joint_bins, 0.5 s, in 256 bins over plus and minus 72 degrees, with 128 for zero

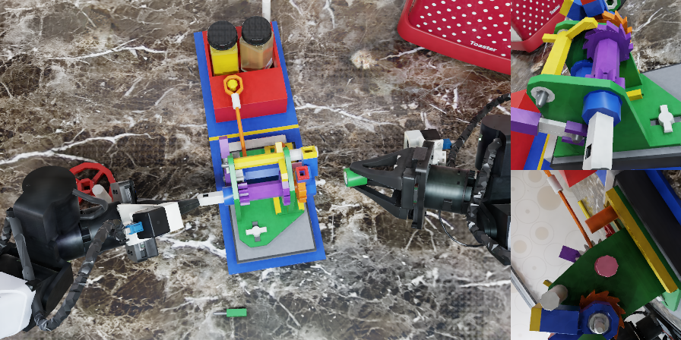R joints 2 82 27 13 -65 78, 275 -140 113, 27 92 -28, -53 -10 -84, 25. L joints -19 73 14 34 46 45, 237 92 109, 35 -89 -29, -89 -22 -41, 0. Camera 1 -2 853, 36 1 -93, 0 -100 -1

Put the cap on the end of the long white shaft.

138 131 123 142 135 139 0 128 128 128 128 128 128 0
